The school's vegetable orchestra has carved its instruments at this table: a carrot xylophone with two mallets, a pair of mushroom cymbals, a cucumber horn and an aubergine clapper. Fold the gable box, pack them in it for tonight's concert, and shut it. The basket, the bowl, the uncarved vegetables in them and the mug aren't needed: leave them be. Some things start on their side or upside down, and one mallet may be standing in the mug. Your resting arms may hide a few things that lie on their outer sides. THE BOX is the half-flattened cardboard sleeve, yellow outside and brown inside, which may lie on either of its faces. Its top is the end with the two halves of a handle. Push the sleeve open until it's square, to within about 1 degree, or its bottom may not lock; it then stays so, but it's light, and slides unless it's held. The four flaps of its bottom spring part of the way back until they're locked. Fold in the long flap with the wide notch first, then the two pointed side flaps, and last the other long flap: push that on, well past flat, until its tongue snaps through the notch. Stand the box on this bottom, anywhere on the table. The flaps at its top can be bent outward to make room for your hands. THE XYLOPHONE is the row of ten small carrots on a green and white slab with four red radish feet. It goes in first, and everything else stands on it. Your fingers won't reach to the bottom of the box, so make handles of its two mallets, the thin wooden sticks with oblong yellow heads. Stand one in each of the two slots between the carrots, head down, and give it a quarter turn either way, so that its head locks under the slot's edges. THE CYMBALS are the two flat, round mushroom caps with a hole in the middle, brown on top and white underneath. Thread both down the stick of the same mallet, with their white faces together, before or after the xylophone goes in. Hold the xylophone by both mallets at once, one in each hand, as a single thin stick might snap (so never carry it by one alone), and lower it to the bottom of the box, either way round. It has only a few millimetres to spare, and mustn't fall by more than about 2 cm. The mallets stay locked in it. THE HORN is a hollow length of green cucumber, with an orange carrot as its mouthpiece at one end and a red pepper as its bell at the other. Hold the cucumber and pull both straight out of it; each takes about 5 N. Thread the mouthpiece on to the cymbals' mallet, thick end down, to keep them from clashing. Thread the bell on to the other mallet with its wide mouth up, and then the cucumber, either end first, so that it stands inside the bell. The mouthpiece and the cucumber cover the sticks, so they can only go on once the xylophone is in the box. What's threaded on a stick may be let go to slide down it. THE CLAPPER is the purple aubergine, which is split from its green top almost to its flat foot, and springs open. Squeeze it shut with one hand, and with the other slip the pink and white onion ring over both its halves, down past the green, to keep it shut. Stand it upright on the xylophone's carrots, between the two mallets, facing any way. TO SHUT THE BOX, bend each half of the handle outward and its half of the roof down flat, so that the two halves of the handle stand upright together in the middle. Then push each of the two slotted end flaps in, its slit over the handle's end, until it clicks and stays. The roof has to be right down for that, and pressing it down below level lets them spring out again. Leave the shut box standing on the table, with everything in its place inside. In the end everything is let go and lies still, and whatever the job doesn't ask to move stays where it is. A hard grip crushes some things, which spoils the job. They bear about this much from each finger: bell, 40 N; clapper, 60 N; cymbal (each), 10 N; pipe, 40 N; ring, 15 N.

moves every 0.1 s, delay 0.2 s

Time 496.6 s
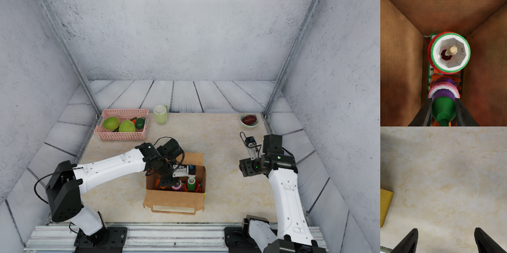C548 R564673348488587547597500525070 L488686334536593501502501400029

L500505498500499500505
L500504497
L499504496
L498505496
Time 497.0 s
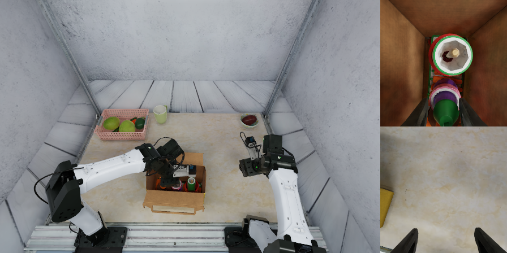C548 R564673348488587547597500525070 L489686334537593502502502400040

L498504496
L499490498
L500475499
L500463500
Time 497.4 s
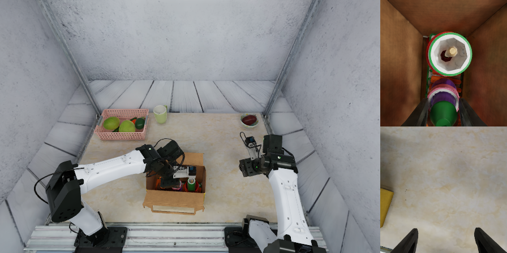C548 R564673348488587547597500525070 L489687333536593501502501400040

L500456500
L496457498
L493460495498500503500
L492474494498501503500
